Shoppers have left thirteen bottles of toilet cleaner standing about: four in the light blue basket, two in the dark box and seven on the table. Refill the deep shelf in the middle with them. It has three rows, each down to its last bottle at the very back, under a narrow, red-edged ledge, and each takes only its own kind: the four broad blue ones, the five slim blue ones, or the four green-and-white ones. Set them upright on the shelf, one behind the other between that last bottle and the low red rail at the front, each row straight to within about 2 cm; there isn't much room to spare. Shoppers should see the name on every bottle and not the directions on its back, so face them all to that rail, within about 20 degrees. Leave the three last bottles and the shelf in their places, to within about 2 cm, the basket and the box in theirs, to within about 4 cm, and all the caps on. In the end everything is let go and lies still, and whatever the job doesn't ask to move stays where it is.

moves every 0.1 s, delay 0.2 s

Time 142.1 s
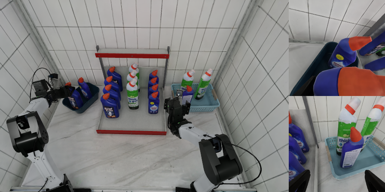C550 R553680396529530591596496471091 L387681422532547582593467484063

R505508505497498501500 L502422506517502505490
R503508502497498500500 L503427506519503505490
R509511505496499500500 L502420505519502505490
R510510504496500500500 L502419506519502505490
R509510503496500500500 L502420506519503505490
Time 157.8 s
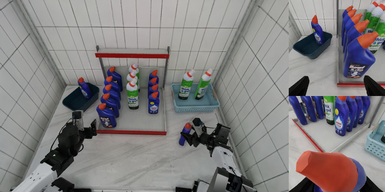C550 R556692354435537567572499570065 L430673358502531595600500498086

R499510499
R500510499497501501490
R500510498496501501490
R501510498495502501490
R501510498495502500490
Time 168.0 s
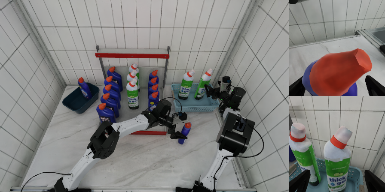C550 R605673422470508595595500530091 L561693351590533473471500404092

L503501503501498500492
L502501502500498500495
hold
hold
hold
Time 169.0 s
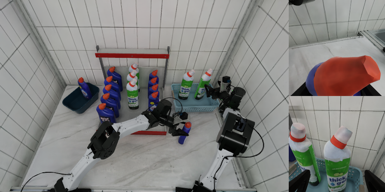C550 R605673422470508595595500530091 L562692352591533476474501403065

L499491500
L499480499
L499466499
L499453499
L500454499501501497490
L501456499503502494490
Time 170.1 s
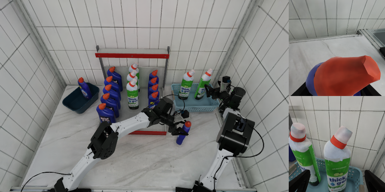C550 R605673422470508595595500530091 L561691352589540476476494403065

L502467499505502492490
L501470498504502493490
L501471498503502494490
L500473498503502495490
L500478499503502496490
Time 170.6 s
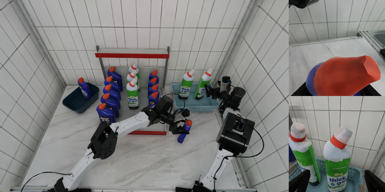C550 R605673422470508595595500530091 L561687353590537476476497403065

L499488499
hold
L499510501
L499512501
L500512501
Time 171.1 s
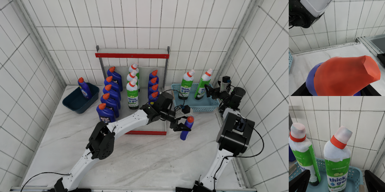C550 R605673422470508595595500530091 L562678352591532475473502404065

L500512501
L500512501
L500512501
L500511501
L500510501
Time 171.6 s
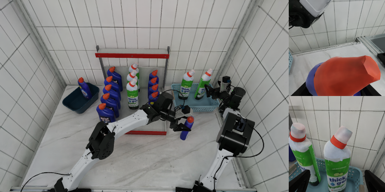C550 R605673422470508595595500530091 L562678352591533475473502404065

L500510501
L500510501
L500509502
R496502511 L496499505499492501490
R491503523499501500500 L491490508499486501490
R488505531 L486481511499479500490
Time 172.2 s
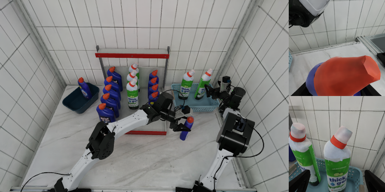C550 R605673423470507595595500530091 L561679352591533476474502404065

R486507531 L484457514501475496490
R489508527 L486436517506473491490
R494508523498502501500 L488427518508473489490
R497507519499503502500 L488433519508472489490
R496506516 L486445518506472491490
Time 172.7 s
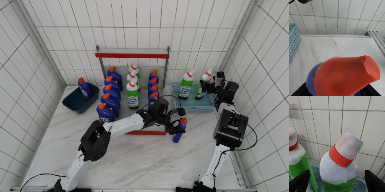C550 R600674435469507595595499531091 L554683355591542499500496400065

R497505510 L483457519504471492490
R498502506 L482462520503470493490
R499501503 L480461521504469493490
R499500502 L479456521505469492490
R499501501499500501494 L477453521506469491490
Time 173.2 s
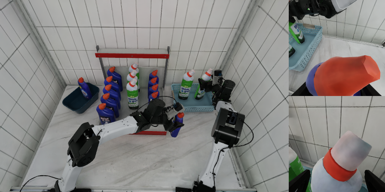C550 R600676438471507595596500529091 L549677360586542527530499405065

R499502501499500501494 L475452521506469490490
R498501501499500500493 L474454521506469490490
R498501501 L472457521506468491490
R499501501500500500460 L470461521506468492490
R499500500500500500460 L469464520506467492490
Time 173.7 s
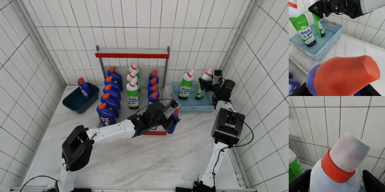C550 R599676439471508595596501529082 L542673365573542553558502419065

R500500500500500500460 L467468519505467493490
R500500500500500500460 L465472519504467493490
R500500500500499500460 L464474518504467494490
L464474519505466494490
R500488500 L465475520505466494490
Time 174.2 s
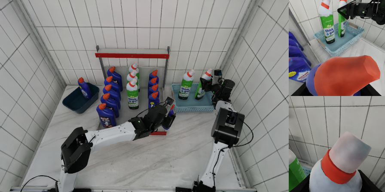C550 R599676439471508595596501529064 L535672371553541575581504441065

R500476499 L468476521505466494490
R500462499 L471481522505467494490
R499448498 L473493521504468496490
R499444497504500499490 L475501516503473498490
R498430495507500498490 L476505515503473500490
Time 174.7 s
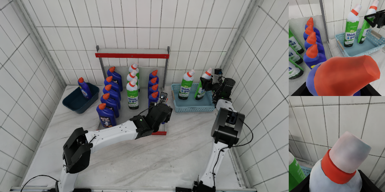C550 R600676440471513595596505529064 L527667378528537589595501469065

R498415494509500497490 L475503516503473500490
R497415494511500496490 L479497513504477499490
R496416493515499495490 L480494507504483499490
R496417493518499493490 L481492504504487500490
R496417493520499493490 L484491503505489500490
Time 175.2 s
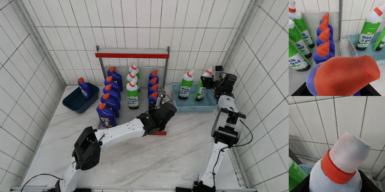C550 R601675440471523593596512526064 L524671382511538592599501488065

R496415494521499492490 L486490503505490500490
R496415494521499492490 L487489504505491500490
R496416494521499492490 L488490503505492501490
R496420494520499493490 L490492503504493501490
R496426494518499494490 L491496504503493501490
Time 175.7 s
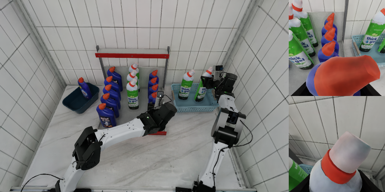C550 R600672440472522593596511526064 L522670383506537593600501493065

R496432496514499495490 L490503510502487500490
R497443498509499497490 L488511515500482501490
R499468499504499498490 L487525517499479502490
R500491499 L483537515497479504490
R500508500497500501490 L480534509497484506490
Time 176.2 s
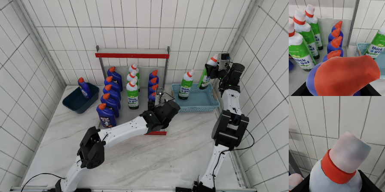C550 R600644439472506596596500528064 L522668387493532594600496509065

R502516502496500501490 L480525504497490506490
R502514502497500501490 L481512500497494506490
R502511502 L486503500499496504490
R502510502 L489502500499497504490
R502510502 L490501501500498504490
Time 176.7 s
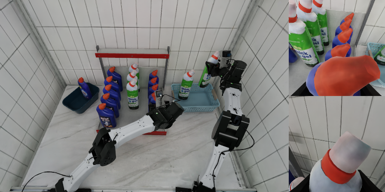C550 R599644438471508595596501529064 L519676389482535592598498520065

R502509502 L491510501500498504490
R502509502 L493518501500499503490
R502509502 L496520500
R502509502 L500513500
R502508502 L502503501502501497490
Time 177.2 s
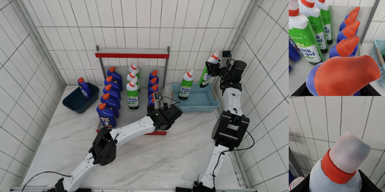C550 R599644438471508595596501529064 L516684389477535591597505522065

R502507502 L502499501502501496490
R502505502 L501500501502501497490
R502504502 L501500500
R502505502 L501499500
R501505502 L501502499
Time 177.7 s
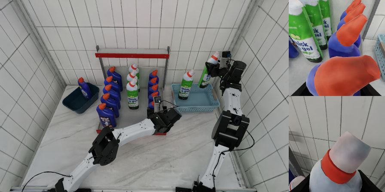C550 R599645438471508595596501529064 L517688389478534591597502523065

R501504501 L501504499
R500502500 L501504498
L501504498498502500490
L501504498497502500490
L501504498497502501490
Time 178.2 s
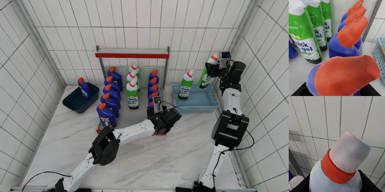C550 R599646439471509595596502529064 L516688390477532592597500524065

L501504498497502501490
L501504498497502500490
L501504498497502501490
L501504498497502501490
L501503498497502500490
L501504498497502500490
L501504498497502501490
L501503498
L501503498
L501503499
L501503499
